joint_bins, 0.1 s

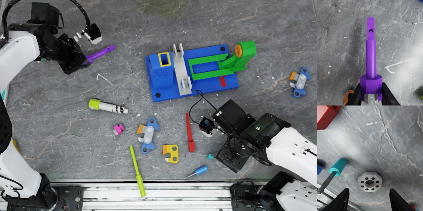R joints 39 67 32 -54 1 -14, 126 -208 36, 2 0 -100, 80 -61 2, 62. L joints -4 108 74 -40 17 50, 403 226 60, 23 -33 -92, -83 -55 -2, 29. Camera 3 6 815, 32 -1 -95, -1 -100 1

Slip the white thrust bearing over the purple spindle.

128 129 126 131 128 128 168 128 128 128 128 128 128 0
